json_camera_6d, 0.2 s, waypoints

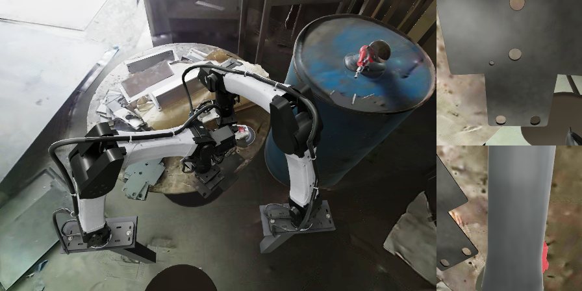R 19 -65 894, -1 51 86, -25 -84 49, 83. L -53 102 856, -2 49 87, 71 62 -33, 92. Camera 848, -1 -49 -87
{"right": {"position": [0.019, -0.065, 0.894], "rotation": [-0.969, 0.205, -0.136, -0.246, -0.835, 0.492], "gripper": 0.083}, "left": {"position": [-0.053, 0.102, 0.856], "rotation": [0.700, -0.616, 0.361, 0.713, 0.620, -0.327], "gripper": 0.092}}

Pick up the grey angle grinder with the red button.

{"right": {"position": [0.014, -0.061, 0.902], "rotation": [-0.970, 0.204, -0.135, -0.244, -0.836, 0.491], "gripper": 0.083}, "left": {"position": [-0.050, 0.102, 0.857], "rotation": [0.700, -0.619, 0.356, 0.714, 0.618, -0.331], "gripper": 0.092}}
